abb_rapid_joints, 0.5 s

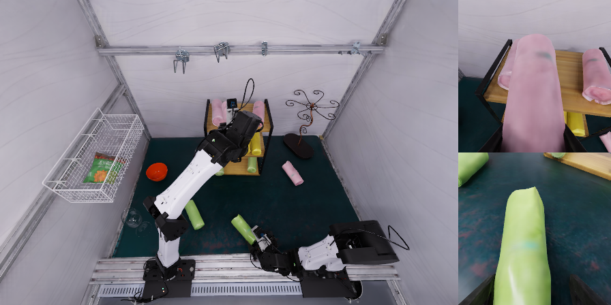R joints 91 85 10 30 46 33, 117 -47 27, 71 50 -49, 60 -80 4, 74. L joints -49 109 134 -59 -48 -28, 393 47 436, 93 8 -35, 10 -99 3, 43. Camera -133 60 892, 65 0 -76, -1 -100 -1
T_ROB_R: MoveAbsJ [91.0,85.5,10.3,29.9,45.6,32.6], vmax, fine, tool0;
T_ROB_R: g_MoveTo 74.4;
T_ROB_L: MoveAbsJ [-48.7,108.5,134.5,-58.6,-48.4,-28.3], vmax, fine, tool0;
T_ROB_L: g_MoveTo 42.6;

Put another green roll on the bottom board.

T_ROB_R: MoveAbsJ [88.6,91.8,9.9,42.2,42.1,29.2], vmax, fine, tool0;
T_ROB_R: g_MoveTo 71.0;
T_ROB_L: MoveAbsJ [-41.2,118.6,141.3,-52.2,-40.2,-21.3], vmax, fine, tool0;
T_ROB_L: g_MoveTo 0.0;
